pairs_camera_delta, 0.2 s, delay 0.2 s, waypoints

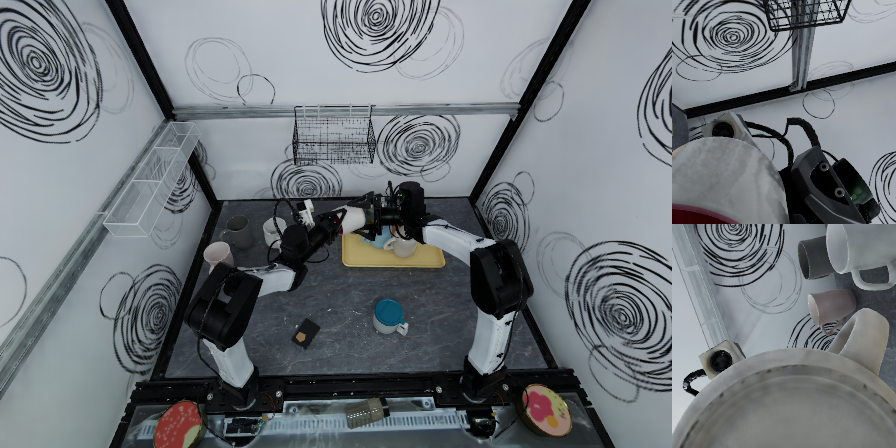R 52 -22 847, -97 0 23, 14 81 57, 95. L 19 -31 819, 68 -65 34, 3 -44 -90, 10. Camera 875, 0 -65 -76

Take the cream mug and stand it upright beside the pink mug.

R: position x=+46 y=+7 z=-8 rotation rx=+2.7 ry=+0.7 rz=-3.2 grip=-1 | L: position x=-21 y=+12 z=-15 rotation rx=+1.7 ry=+0.3 rz=-0.3 grip=-10
